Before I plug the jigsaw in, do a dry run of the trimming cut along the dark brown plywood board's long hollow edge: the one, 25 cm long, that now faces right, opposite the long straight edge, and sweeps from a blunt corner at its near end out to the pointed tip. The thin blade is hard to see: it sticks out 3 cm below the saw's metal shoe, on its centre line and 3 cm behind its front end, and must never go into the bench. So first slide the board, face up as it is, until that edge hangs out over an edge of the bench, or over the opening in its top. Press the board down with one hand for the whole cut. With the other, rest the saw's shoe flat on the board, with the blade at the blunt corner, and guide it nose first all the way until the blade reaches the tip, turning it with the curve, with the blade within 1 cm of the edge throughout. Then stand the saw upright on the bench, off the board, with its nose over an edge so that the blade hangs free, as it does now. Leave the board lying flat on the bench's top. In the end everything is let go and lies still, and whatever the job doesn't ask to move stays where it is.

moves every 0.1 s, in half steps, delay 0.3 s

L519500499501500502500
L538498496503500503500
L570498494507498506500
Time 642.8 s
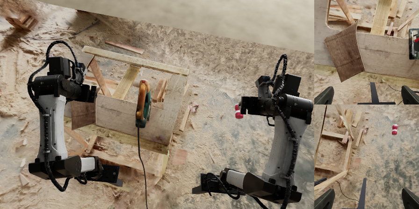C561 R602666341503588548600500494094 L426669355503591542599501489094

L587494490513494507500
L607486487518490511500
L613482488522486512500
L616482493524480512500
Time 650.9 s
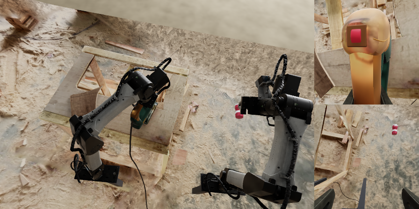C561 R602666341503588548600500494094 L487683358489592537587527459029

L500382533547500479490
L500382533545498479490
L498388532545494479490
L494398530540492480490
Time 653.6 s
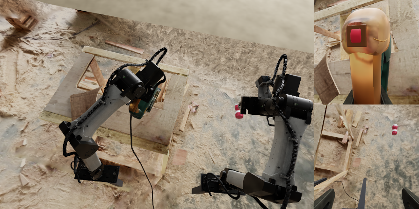C561 R602666341503588548600500494094 L486668362497584554589526463029

L551506454493546502490
L561508440491556502490
L563510432487560501490
L564514422485564500490
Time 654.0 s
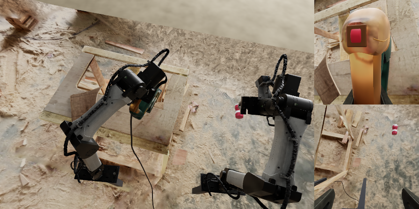C561 R602666341503588548600500494094 L489669361498584554587528459029

L563514417483566502490
L563516411485564502490
L561514409485562500490
L544512427486546498490
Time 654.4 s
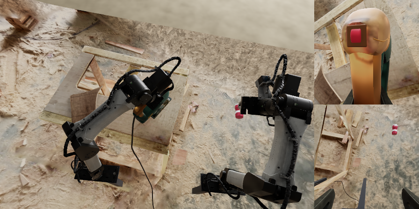C561 R602666341503588548600500494094 L498669354508586551573529439029

L541512432484542498490
L537514437486538498490
L537514439488536499490
L536520443486534498490
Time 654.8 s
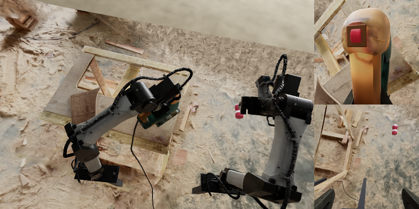C561 R602666341503588548600500494094 L506671345517587546557529423029

L532526448486532498490
L529530454484528498490
L525534459484526500490
L521530460484522500490
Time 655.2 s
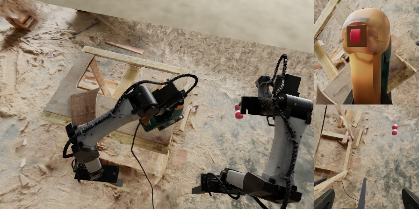C561 R602666341503588548600500494094 L510671341520588544548530418029

L521532460484522498490
L520536462484522500490
L520540462484522500490
L518536461482522499490
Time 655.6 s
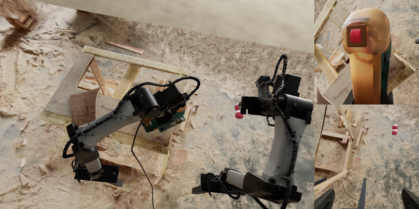C561 R602666341503588548600500494094 L512672340521588543545530416029

L518532461482520497490
L516526461483520495490
L516524463483518495490
L514522462483518495490
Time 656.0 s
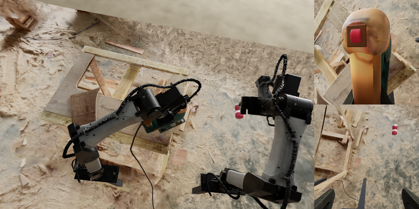C561 R602666341503588548600500494094 L513674340520588542543531415029

L513520460482518497490
L511520459482518497490
L510516461483516495490
L509510465485514494490
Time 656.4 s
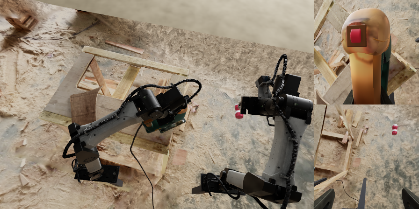C561 R602666341503588548600500494094 L513675340521588542542531415029

L508498471487510493490
L505488481492506492490
L503484488496502491490
L500482492498500493490
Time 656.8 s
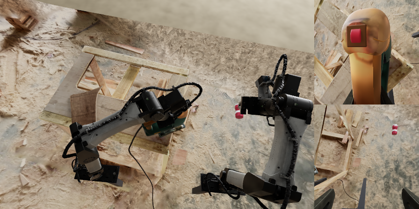C561 R602666341503588548600500494094 L514679337521591536537527411029

L497484495
L497486497
L497490497
L499494498
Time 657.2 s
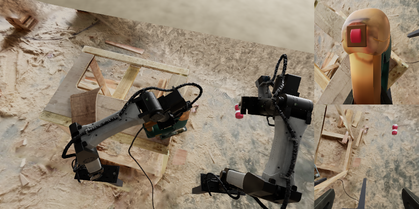C561 R602666341503588548600500494094 L515679335523591534535524410029

L499496498
L498496499
L498496499
L498496499
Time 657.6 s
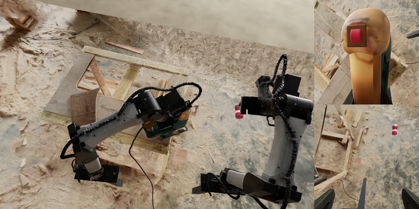C561 R602666341503588548600500494094 L515678335525591534536524410029

L498496499
L498496499
hold
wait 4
L501512502
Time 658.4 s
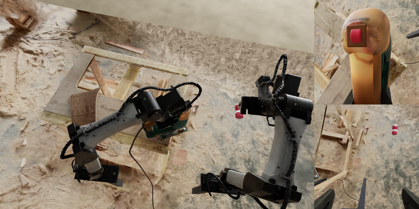C561 R602666341503588548600500494094 L515678335525591534536524410029

L501524502
L501534502
L501542502
L503544503
L507544506
L511542507
L511536507
L511536507
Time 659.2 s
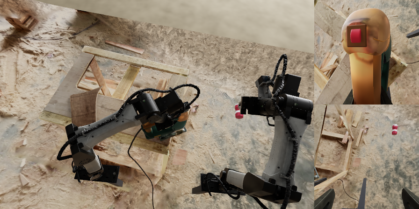C561 R602666341503588548600500494094 L513680334524591533536524410029

L509536506
L507534506
L505530503
L503526503
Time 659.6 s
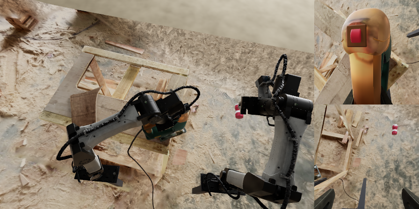C561 R602666341503588548600500494094 L514683335524591533536524410029

L503522503
L503524503
L503524503
L503522503
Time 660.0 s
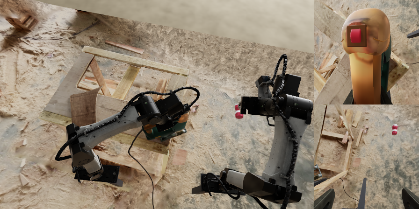C561 R602666341503588548600500494094 L514684335525591533536524410029

L507522504
L507522504
L507522504
L507522504
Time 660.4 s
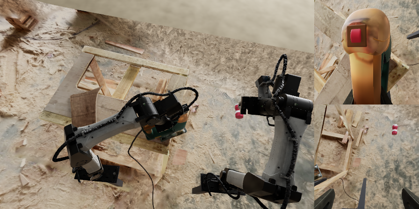C561 R602666341503588548600500494094 L514684334526590534536524410029

L503520503498500506490
L501520502498500508490
L501520502498500508490
L501520502498500508490
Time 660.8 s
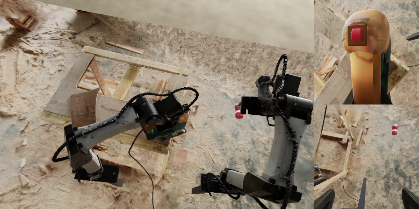C561 R602666341503588548600500494094 L514684335527590535536524410029

L501518502498500508490
L501518502498500506490
L501518502498500506490
L501518502498500506490
L501518502498500506490
L501518502498500506490
L501516502498500506490
L501516502498500506490
L501516502498500506490
L501516502498500506490
L501516502498500506490
L501516502498500506490
L501516502497500505540
L501516502497500505540
L497518497496502507540
L465536476486504523529
L451542466482504528523
L449542466482504528510
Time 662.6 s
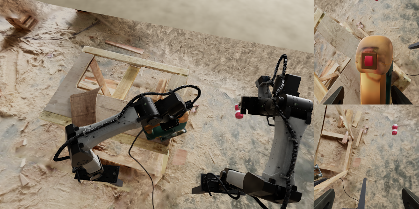C561 R602666341503588548600500494094 L520681338534585540539526412068

L449540466482504528500
L448538468483504526500
L452534469483502525500
L458532472486502521500
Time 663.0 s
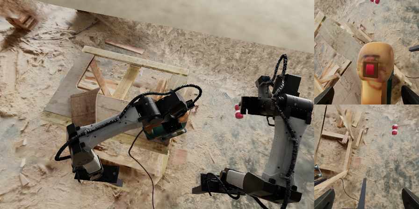C561 R602666341503588548600500494094 L521682339535584541540526412093

L465526476487502519500
L472522482490502514500
L479512486493502511500
L483494487497502503500
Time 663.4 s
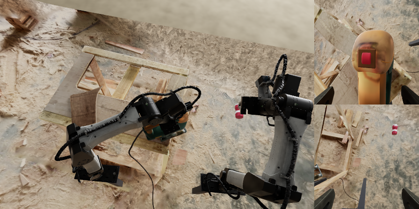C561 R602666341503588548600500494094 L518684337530588538538526411093

L483476487501500498500
L479454484503500490500
L476430481506500485500
L465406476504502476500
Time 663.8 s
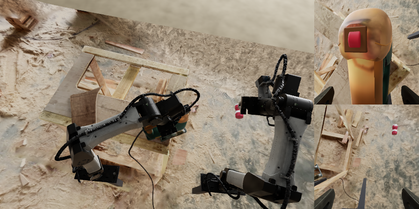C561 R602666341503588548600500494094 L515686335525591534536524410093

L458390470504502470500
L436392477502502469500
L415398486500502469500
R482498497503486497500 L377430511500498477500
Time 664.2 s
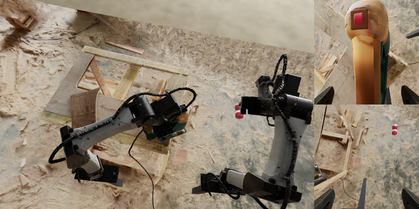C561 R602666341503588548600500494094 L511681332528590533536523409093

R464498495506474493500 L353466526500500485500
R437496490511452488500 L339498530498502493500
R413490485518434486500 L341510533499508498500
R401482482523422483500 L349514531499512496500
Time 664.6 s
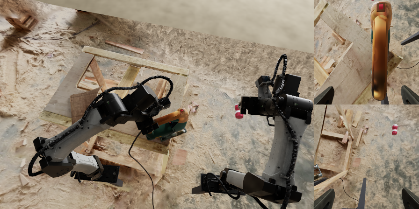C561 R601667341502588547600500495094 L495668333538586534542517411093

R394480485525416482500 L354518528501518496500
R392484486525412482500 L361528526502522494500
R391486488525412482500 L365534525503524495500
R391486488525412482500 L371546526503526495500
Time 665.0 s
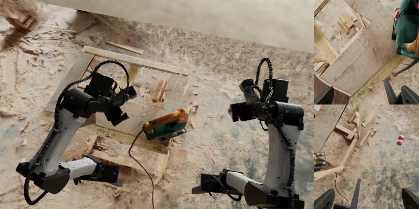C561 R588667338493586551596493526094 L464671342534587535551513415093

R391484488525412484500 L374554533502524494500
R392484486527412484500 L372556539503522495500
R392484484527412484500 L369554542505520495500
R391486484525412484500 L367552544507518496500
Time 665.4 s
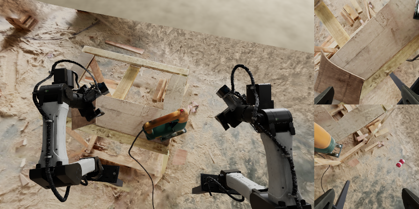C561 R571666336477583551574481564094 L436678348534588533554511416093

R391488484525412484500 L361544550509514498500
R390488488523412483500 L358538554510510501500
R389480490526412486500 L358536554510508503500
R393472489525416490500 L374532548510506503500
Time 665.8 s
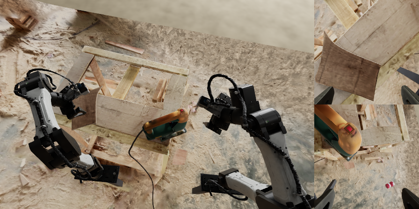C561 R554665333463581545537468587094 L412691354537588528553505415093

R398472488525420492500 L390530541508506502500
R418476489522432493500 L418518530506504502500
R435482487518444496500 L439512521
R459482489513464499500 L469502508
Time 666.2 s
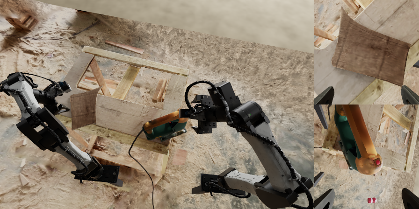C561 R537666331454582533494460591094 L388700362537588529553506415093

R475482491508478502500 L490496499
R483484494503486503500 L502492494
R487486495501490504500 L503490495
R487488493501492504500 L503492495
